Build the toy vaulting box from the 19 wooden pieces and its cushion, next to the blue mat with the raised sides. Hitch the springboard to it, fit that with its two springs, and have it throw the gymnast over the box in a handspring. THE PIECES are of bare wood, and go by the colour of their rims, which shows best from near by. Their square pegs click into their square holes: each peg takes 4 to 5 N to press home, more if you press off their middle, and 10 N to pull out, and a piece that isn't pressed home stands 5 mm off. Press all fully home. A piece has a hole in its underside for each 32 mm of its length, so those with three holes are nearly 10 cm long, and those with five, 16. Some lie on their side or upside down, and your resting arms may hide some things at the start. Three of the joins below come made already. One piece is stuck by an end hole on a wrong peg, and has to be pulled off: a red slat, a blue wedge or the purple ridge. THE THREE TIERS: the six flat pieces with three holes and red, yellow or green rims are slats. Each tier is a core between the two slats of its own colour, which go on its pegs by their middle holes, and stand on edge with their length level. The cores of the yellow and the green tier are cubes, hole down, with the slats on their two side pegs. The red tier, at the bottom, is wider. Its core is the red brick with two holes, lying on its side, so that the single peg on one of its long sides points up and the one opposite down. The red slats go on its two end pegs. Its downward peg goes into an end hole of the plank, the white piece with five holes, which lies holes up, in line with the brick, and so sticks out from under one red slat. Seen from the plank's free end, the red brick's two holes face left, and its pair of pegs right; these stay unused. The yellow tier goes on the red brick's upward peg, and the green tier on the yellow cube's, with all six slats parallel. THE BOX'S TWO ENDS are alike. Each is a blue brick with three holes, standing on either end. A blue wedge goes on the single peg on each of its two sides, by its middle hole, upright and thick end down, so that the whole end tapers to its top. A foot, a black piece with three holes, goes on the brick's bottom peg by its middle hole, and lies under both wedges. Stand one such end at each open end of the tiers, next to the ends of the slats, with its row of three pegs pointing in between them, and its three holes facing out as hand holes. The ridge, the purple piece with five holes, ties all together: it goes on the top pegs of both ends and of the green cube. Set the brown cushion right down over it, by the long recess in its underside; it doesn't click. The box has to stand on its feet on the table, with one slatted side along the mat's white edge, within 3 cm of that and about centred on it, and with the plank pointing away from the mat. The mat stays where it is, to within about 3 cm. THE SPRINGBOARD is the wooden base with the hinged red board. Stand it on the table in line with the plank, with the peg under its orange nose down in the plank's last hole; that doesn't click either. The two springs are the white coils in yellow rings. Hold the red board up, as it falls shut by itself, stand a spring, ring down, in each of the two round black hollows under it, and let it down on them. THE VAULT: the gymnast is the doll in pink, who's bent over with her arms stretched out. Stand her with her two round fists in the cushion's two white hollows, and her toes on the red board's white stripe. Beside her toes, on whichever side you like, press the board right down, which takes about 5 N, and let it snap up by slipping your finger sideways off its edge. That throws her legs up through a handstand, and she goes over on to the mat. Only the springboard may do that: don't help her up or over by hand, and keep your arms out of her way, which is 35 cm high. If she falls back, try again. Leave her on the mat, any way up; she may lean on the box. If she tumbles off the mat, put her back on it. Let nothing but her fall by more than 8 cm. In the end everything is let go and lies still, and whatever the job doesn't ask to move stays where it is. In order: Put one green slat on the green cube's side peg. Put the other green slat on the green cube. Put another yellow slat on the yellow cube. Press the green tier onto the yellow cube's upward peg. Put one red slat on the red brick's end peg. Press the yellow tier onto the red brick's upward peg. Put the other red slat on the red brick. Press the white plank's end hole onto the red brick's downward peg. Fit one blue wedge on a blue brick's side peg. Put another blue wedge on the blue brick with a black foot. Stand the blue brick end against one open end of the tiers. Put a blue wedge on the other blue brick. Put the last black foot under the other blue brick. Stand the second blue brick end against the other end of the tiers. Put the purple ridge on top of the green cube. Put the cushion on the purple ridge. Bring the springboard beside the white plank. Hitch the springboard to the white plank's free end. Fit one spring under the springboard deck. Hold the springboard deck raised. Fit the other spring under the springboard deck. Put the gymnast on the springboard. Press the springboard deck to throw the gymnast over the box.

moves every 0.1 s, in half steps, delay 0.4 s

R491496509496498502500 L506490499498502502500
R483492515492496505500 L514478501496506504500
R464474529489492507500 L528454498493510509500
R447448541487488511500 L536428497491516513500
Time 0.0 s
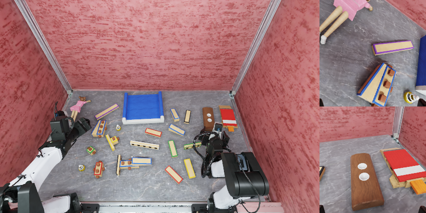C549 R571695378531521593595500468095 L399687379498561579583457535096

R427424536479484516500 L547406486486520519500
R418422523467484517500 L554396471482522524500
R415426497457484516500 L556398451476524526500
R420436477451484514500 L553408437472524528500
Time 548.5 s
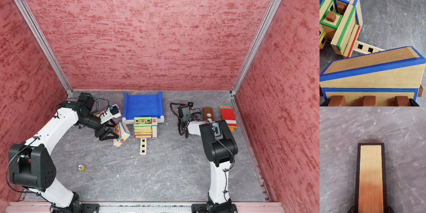C549 R541717409520572567596499472030 L449678365569572502528476407077

R463448421519504514490 L537460529488488495490
R467462419519506514490 L541458533486486495490
R466446431528508520490 L553456534479482494490
R465426441534510523490 L563456535473478492490
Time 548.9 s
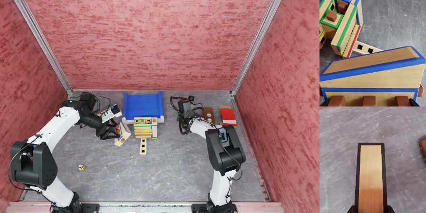C549 R537699407516565574596506474030 L450678367569572501530472409077

R469424446536510525490 L567456534471478492490
R471418448534510527490 L571460530469478493490
R475418446533510529490 L572464526467476491490
R477420448531510529490 L572466522467476491490
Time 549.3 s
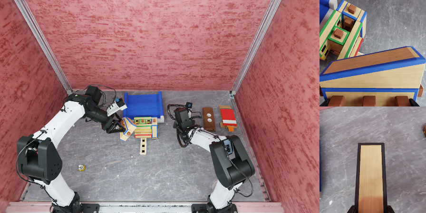C549 R530696394511561578596514476030 L458673373570571500536464414077

R477418446529510530490 L576470520467476491490
R479418446527508530490 L580470519467476489490
R483422445525508530490 L578472517467478489490
R489424443523508532490 L583476513467478489490
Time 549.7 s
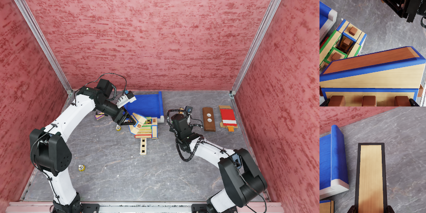C549 R524685386504550586593528479030 L469670377571570496544451424077

R493426442521508532490 L587478513467480489490
R495434442519506531490 L585480509469480487490
R499444444515506529490 L575480508475484486490
R502460448510506525490 L559478505479486488490
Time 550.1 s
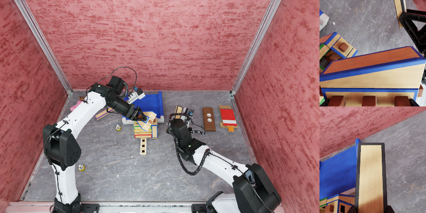C549 R519672378498539592588544484030 L481670380572569492551440439077

R504472453506506522490 L547474508487490487490
R507482459504506518490 L541472509491492487490
R509492469501506514490 L531472507495496488490
R508500473501504512490 L529472508499496488490
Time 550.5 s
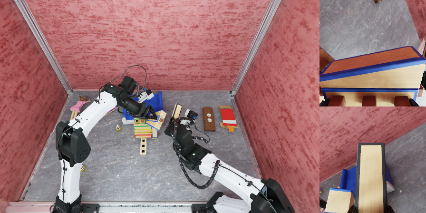C549 R515660371492527596580559490030 L492672379573567488556431454077

R506504475501504512490 L529474506499498488490
R502506474503502512490 L528474502499500490490
R502500476503502512490 L526476502501500490490
R501502484505504512490 L520476504503502490490
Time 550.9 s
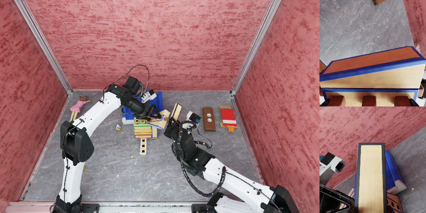C549 R514655366490523597574567492030 L495672380574566488557428461077

R499502492505504512490 L516476505503502490490
R499506494505504510490 L514476505505502490490
R502508496503504506490 L514476505505502490490
R502508496 L512474505505504490490
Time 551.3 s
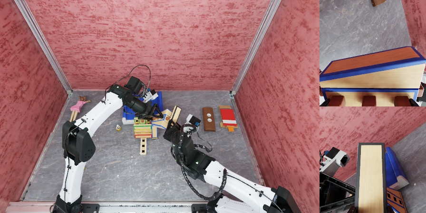C549 R513656364488523597572569493030 L498672379575565487558427464077

R504506496 L512476505505504490490
R503506494 L512476503505504490490
R503506494 L512476503505504490490
R503506494 L512476503505504490490
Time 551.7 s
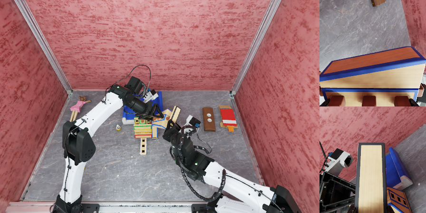C549 R512656364488521597570572493030 L498672380575565487558427464077

R506506496 L512476503505504490490
R506506496 L512476503505504490490
R506506496 L512476503505504490490
R506506496 L510476505505502492490
R506506496 L508480505505502494490
R504506496 L506488503504502496490
R504502496 L504496502
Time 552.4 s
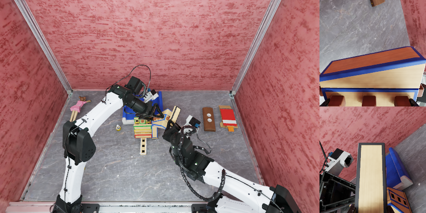C549 R512656364488521597569572493030 L498671379576564487557426464077

R502498496
R502496496
R502496496
R502498498
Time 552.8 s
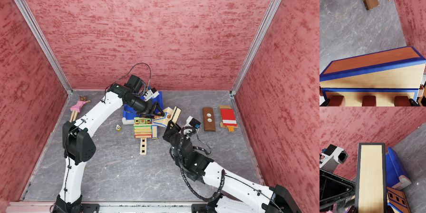C549 R513657364489521597569572492030 L499669380577562487554425462077

R502498498
R502498498
R502498498
R502498498
R502498498
R502496498
R502496498
R500496498
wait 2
R494506503498500502490
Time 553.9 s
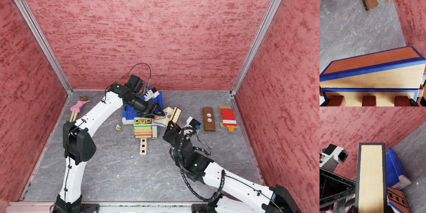C549 R513657363489521597569572492030 L499669380577562487554425462077

R489512507496502504490
R483520511
R479526514
R479524512 L502498498
R483520510500498500490 L504494496502502498490
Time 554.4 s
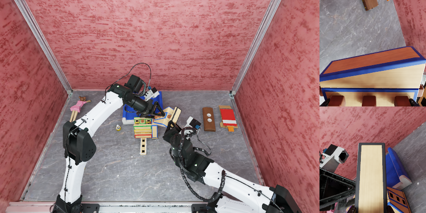C549 R513657363489520597568573492030 L499669380577562487554425462077

R484524505496496498490 L509484489501504494490
R484530501494494495490 L515476485501506490490
R484528499492492495490 L513476485501506492490
R484528499491492493490 L511478485501506492490
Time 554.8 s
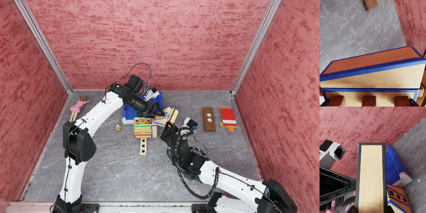C549 R510661365489522597568573491030 L500669380578562487554425462077

R484530499491492493490 L511478485499506492490
R484530499491492493490 L511478485499506492490
R482520502494492495490 L512482481497506492490
R480512504496492496490 L512486475496506494490
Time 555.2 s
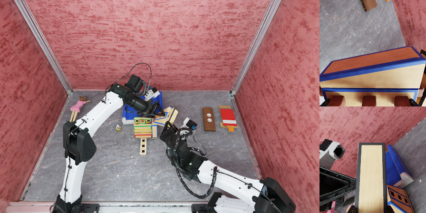C549 R510661365490521597567574491030 L500669380578562487553425461077

R479504508496492498490 L512490471496508494490
R475496510498490500490 L513494467494508497490
R475490512500490502490 L513498465492510497490
R473486514500490504490 L513500461490510499490
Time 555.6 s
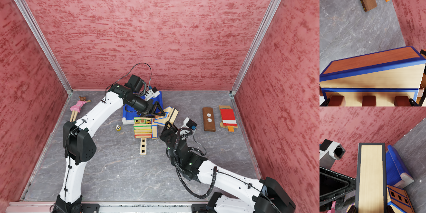C549 R510661365490521597567574491030 L500668380578561488553425461077

R471482515502490504490 L513502459490510499490
R469478513502490504490 L514504457488510499490
R471476513503488506490 L514506457488510499490
R471476513502488504490 L512508457488510501490
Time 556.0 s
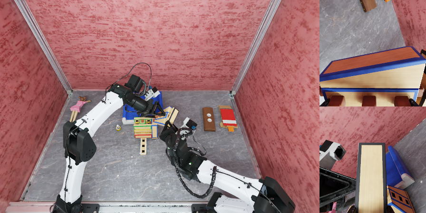C549 R510660366491520598566575491030 L500668380578561488553425461077

R471476513502488504490 L511508459488510501490
R471476513502488504490 L511508459488510501490
R471476513502488504490 L511508459488510501490
R471476511503488506490 L513508459488510501490
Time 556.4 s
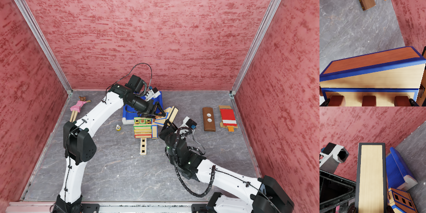C549 R509660366491519598565575492030 L500668380578561487552425460077

R471474511503488506490 L513508459486510501490
R471476511503488506490 L513508459486510501490
R471474511503488506490 L512508457486510501490
R471474511503488506490 L512508457486510501490
R471474511503488506490 L512508457488510501490
R471474511503488506490 L512506457488510501490
R471474511503488506490 L512508457486510501490
R473474508503488506490 L512508455486510501490
R474474506503488506490 L514508455486510501490
R474474506504488506490 L514508455486510501490
R474474506505488508490 L514508455486510501490
R474474506505488508490 L514508455486510501490
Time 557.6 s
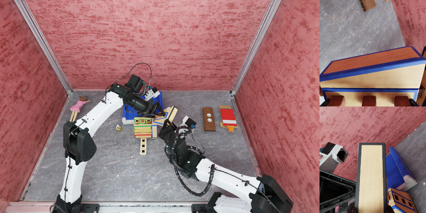C549 R509660367491520598566575491030 L500668380578561487552425460077

R474474506501486506490 L514508455486510501490
R475472508498486502490 L514508455486510501490
R475472508494484501490 L514506455486510501490
R475472508494484501490 L514508453486510501490
R474472506492484501490 L516506452486510501490
R476472506492484501490 L516506452486510501490
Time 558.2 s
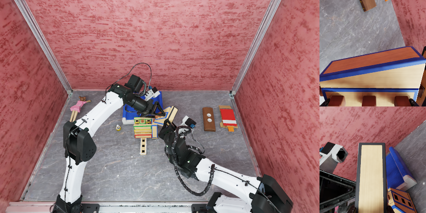C549 R509659367491521597567574490030 L500668380578561487552425460077

R476474504492484501490 L516506450488510501490
R476474504492484501490 L516506450488512501490
R476474504492484501490 L516506452488512501490
R476474504492484501490 L516506452488512501490
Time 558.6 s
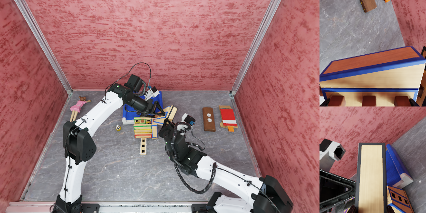C549 R509659368490527596570570488031 L500668381578561488553424461077

R476482504492486501490 L516500454490512499490
R476490502492486501490 L516496456492510499490
R476496500492488501490 L517492460494510497490
R476504500492488499490 L517488462494510497490
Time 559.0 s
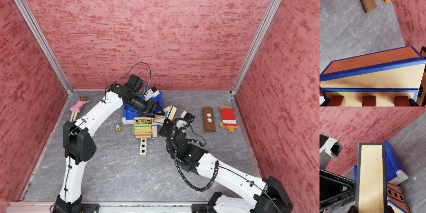C549 R509659368489533594573566485031 L500668381578561488553424461077

R475530494488486495490 L521472464497512490490
R475550488485486493490 L525460464501512486490
R475566486481484492490 L527450464502512482490
R477566486481484492490 L527450464502512482490
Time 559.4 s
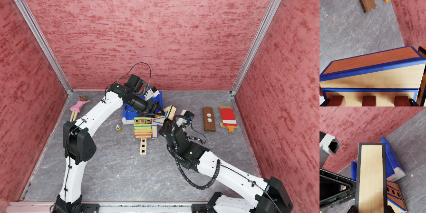C549 R509659368489537592575564484031 L500668381579561487552424461077

R472576482483482485490 L530440457502516478490
R470582480482480481490 L536430453504518476490
R470588478482478477490 L538422449504520474490
R470586476480478478490 L538422449504520472490
R472580476477484490490 L538422451504520472490
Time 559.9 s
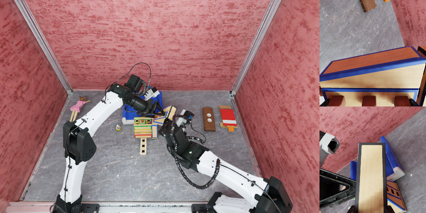C549 R509659368489537592575564484031 L500668381579561487552424461077

R472576478474488502490 L536422453502518472490
R472572476468486497490 L536422453502518472490
R474568476459482491490 L536422453502518472490
R476572476465476493490 L536422453502518472490
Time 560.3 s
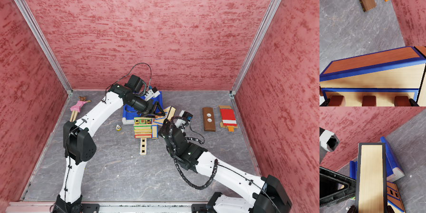C549 R508661368489536593577562485031 L500669381578561487552425460077

R480578474471470494490 L536422453504518472490
R480582474478468496490 L536424453506520473490
R474580474477474494490 L538424453508520473490
R468578475475482488490 L536422455508520471490
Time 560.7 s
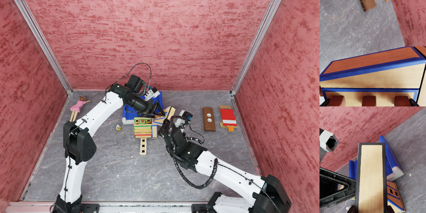C549 R508660368489538592577562483031 L500668380579560487552424462077

R470576478475484486490 L534420455508520471490
R470574478475484486490 L534420455508520471490
R472574476475482488490 L534420455505520469490
R472572476475482488490 L534420453505520469490
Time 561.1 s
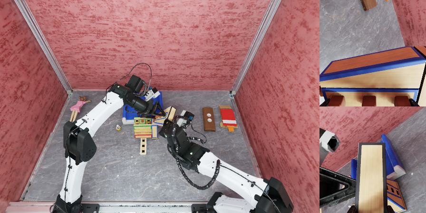C549 R509661368486537592575564485031 L500669380578561487553424462077

R472572476475482488490 L536420453503520470490
R472572476475482488490 L536420453503520470490
R472572476475482488490 L536420453503520470490
R472572476475482488490 L536418453503520470490
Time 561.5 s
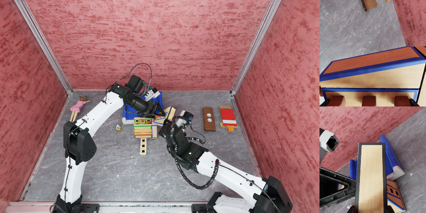C549 R508661368488537592576563485031 L500669380578562487553425461077

R476560480477484492490 L529432461504516476490
R479550486481486494490 L522446470502512480490
R481544488483488493490 L520452472502510482490
R481538488486490495490 L516460477501510486490
R485526491490492497490 L511472483501506490519
R490516495494496499490 L503484490500502496519
R494508499496498500490 L496492494500500498518
R498494502500500502490 L483506508499494506500
R496494500 L482508506499494506500
R496494500 L484506505499494506500
